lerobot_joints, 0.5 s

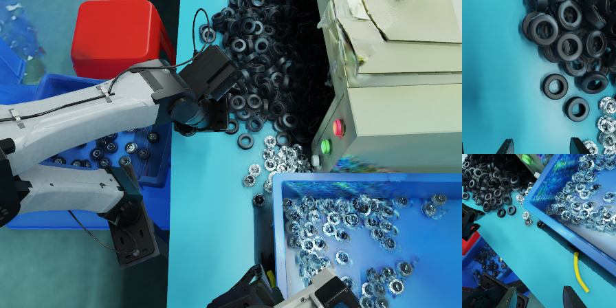R joints 50 60 67 -53 0 41, 189 -6 270, 45 53 -72, 28 -85 -45, 38. L joints 17 67 43 -45 -9 -50, 233 328 103, 30 26 -92, 90 -40 18, 45. Camera 142 -8 744, 14 36 -92, 93 -37 0
{"right_j1.pos": 50.4, "right_j2.pos": 60.5, "right_j3.pos": 66.9, "right_j4.pos": -52.7, "right_j5.pos": 0.4, "right_j6.pos": 40.7, "right_grip.pos": 42, "left_j1.pos": 16.6, "left_j2.pos": 66.7, "left_j3.pos": 42.7, "left_j4.pos": -44.7, "left_j5.pos": -9.2, "left_j6.pos": -49.6, "left_grip.pos": 49}

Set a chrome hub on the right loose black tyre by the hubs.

{"right_j1.pos": 50.4, "right_j2.pos": 60.5, "right_j3.pos": 66.9, "right_j4.pos": -52.7, "right_j5.pos": 0.4, "right_j6.pos": 40.7, "right_grip.pos": 43, "left_j1.pos": -4.3, "left_j2.pos": 58.7, "left_j3.pos": 36.2, "left_j4.pos": -42.2, "left_j5.pos": -16.9, "left_j6.pos": -43.7, "left_grip.pos": 41}
